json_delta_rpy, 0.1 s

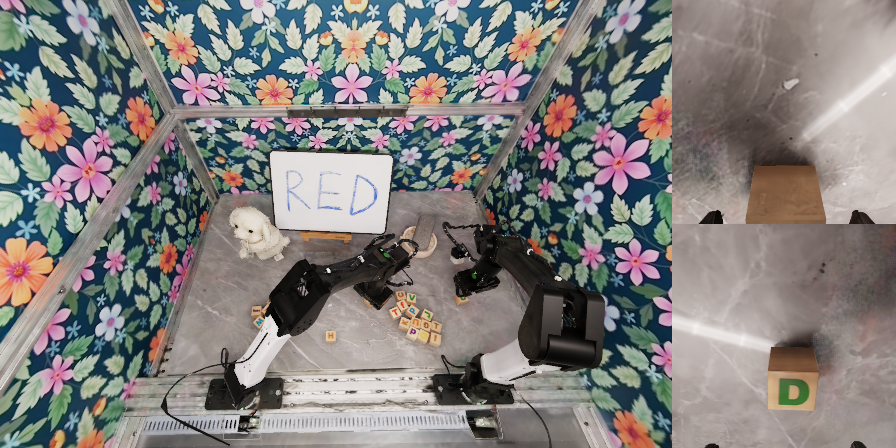R 253 -349 81, -1 0 -100, 27 -96 0, 55. L 251 -53 31, -1 2 -100, -72 -70 0, 58. Camera -100 61 875, 62 -1 -79, -2 -100 0

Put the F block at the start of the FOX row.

{"right": {"grip": 0.60}, "left": {"position": {"x": 0.0, "y": 0.0, "z": -0.5}, "rotation": {"roll": 0.0, "pitch": -0.1, "yaw": 0.1}, "grip": 0.63}}
